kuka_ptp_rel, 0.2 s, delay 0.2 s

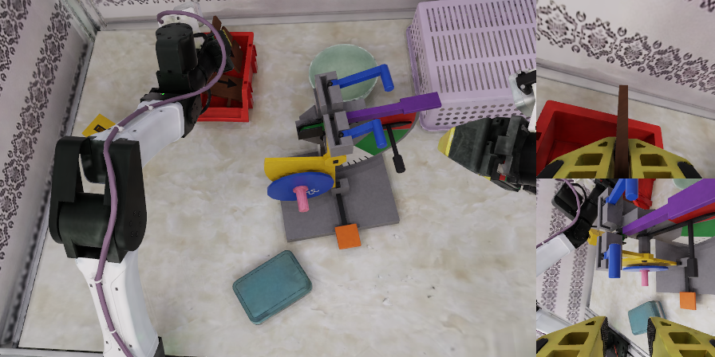R joints 15 68 72 -45 -39 38, 278 -120 306, 40 76 -51, 13 -60 -79, 25. L joints -5 124 82 20 5 -22, 609 244 123, 91 -14 -39, 1 -93 36, 5. Camera -2 15 853, 40 14 -91, 6 -99 -13

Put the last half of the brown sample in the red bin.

R: GRIP(26.1)
L: PTP_REL {A1 0.02, A2 0.20, A3 -0.16, A4 -0.56, A5 0.06, A6 -0.01}
L: GRIP(0.0)
